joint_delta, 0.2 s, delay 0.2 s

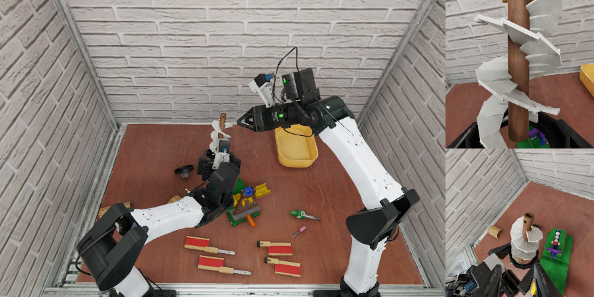R joints 29 110 130 -58 -30 11, 397 4 382, 36 77 -53, 64 -62 -46, 38. L joints -46 90 52 22 -49 -4, 388 82 234, 98 7 -20, 4 -99 -15, 79. Camera -131 70 901, 63 0 -77, 0 -100 0

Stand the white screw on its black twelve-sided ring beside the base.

R500500501500500500498 L469479453605467588458
